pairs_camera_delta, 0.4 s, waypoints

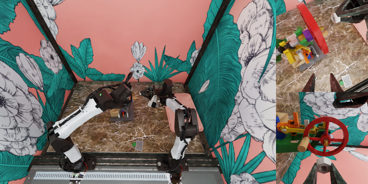R 27 8 830, -100 1 -3, 1 -58 -81, 22. L -73 72 739, 24 11 96, 90 35 -27, 28. Camera 910, 2 -63 -78

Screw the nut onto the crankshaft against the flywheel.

R: position x=-10 y=+4 z=-8 rotation rx=+0.9 ry=-1.4 rz=-1.0 grip=-22 | L: position x=+0 y=+0 z=+0 rotation rx=-0.1 ry=+0.0 rz=+0.0 grip=-1
